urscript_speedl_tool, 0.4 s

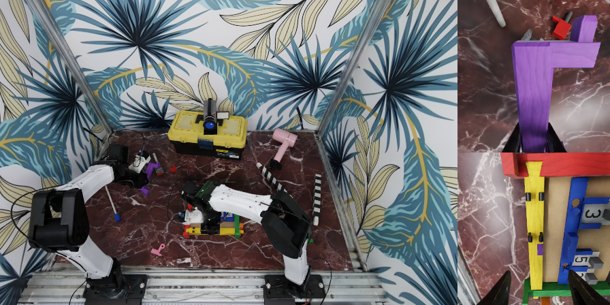R -49 825 300, 1 100 0, 1 0 100, 58. L -349 822 489, 20 91 36, 93 -6 -36, 24. Camera 898, 1 79 62, 100 -2 0

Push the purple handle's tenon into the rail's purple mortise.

speedl(in_tool([0.000, 0.000, 0.000, 0.00, 0.00, 0.00]), a=5) # right
rq_move(92) # right
speedl(in_tool([0.034, 0.097, -0.014, -0.11, 0.32, 0.62]), a=5) # left
rq_move(220) # left
